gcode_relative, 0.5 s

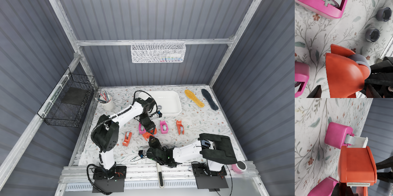R 187 43 82, 86 31 -41, 33 29 90, 9. L 225 50 119, -28 -28 -92, -82 -44 38, 59. Camera -121 66 886, 63 0 -77, -2 -100 -1

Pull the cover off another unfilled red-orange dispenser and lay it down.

T1 G91 G1 X0.0 Y0.0 Z0.0 A0.0 B0.0 C0.0 S0.0
T2 G91 G1 X-1.1 Y-0.8 Z-3.0 A-0.1 B-0.1 C0.0 S59.6
